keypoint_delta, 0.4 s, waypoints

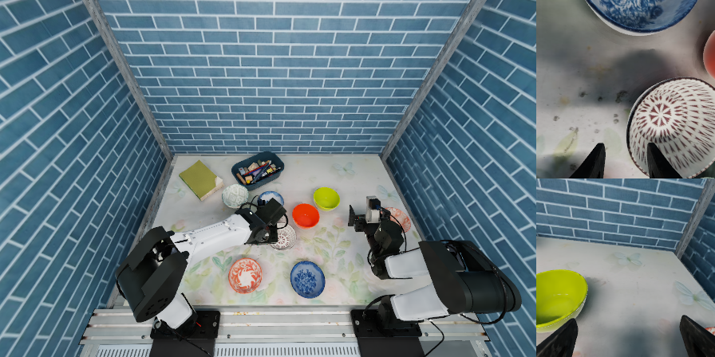R 373 678 414, 5 19 98, 98 -17 -2, 93. L -1 719 317, 15 94 31, 99 -16 1, 39. Camera 796, 1 77 63, 100 -1 0

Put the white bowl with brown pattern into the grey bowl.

L503528507466503502543492503
